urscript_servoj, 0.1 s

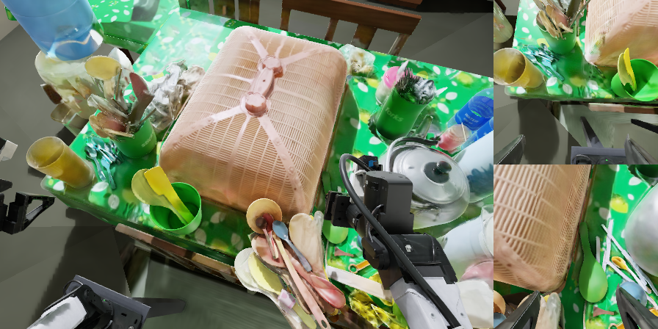R joints 21 96 81 -37 3 7, 421 -159 195, 59 18 -78, 24 -97 -4, 71. L joints 54 66 90 -93 27 49, 178 423 314, 56 -1 -83, 0 -100 1, 92. Camera 153 -18 768, 43 16 -89, 34 -94 0
servoj([0.3612, 1.6702, 1.4095, -0.6492, 0.0482, 0.1162]) # right
rq_move(56) # right
servoj([0.9343, 1.1593, 1.5770, -1.6187, 0.4795, 0.8493]) # left
rq_move(0) # left

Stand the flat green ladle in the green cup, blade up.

servoj([0.2770, 1.6622, 1.3698, -0.6267, -0.0663, 0.0188]) # right
rq_move(31) # right
